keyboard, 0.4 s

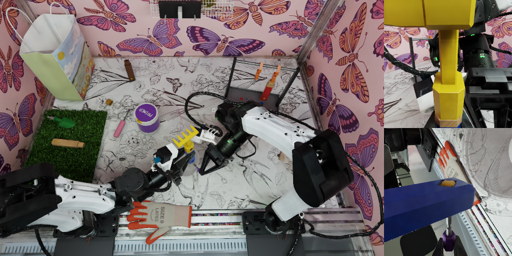R 47 702 228, -64 54 -54, 44 84 32, 11. L 2 644 268, 77 -5 64, 64 -4 -77, 20. Camera 849, 1 88 48, 100 -2 0

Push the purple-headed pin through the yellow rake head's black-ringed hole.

R> a2 r2 w9 i1 x11 L> r1 x12
